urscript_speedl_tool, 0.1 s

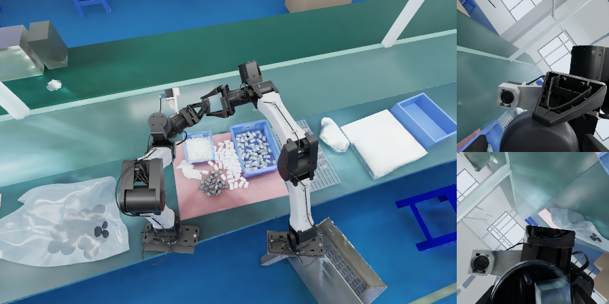R -60 680 561, -94 34 -6, 30 72 -63, 60. L -71 680 561, 77 -11 63, 30 -80 -51, 78. Camera 940, 2 88 48, 100 -2 0

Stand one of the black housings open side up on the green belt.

speedl(in_tool([0.124, 0.026, 0.000, -0.21, 0.42, -0.62]), a=5) # right
rq_move(124) # right
speedl(in_tool([0.145, -0.138, 0.038, 0.53, 0.22, -0.63]), a=5) # left
rq_move(45) # left
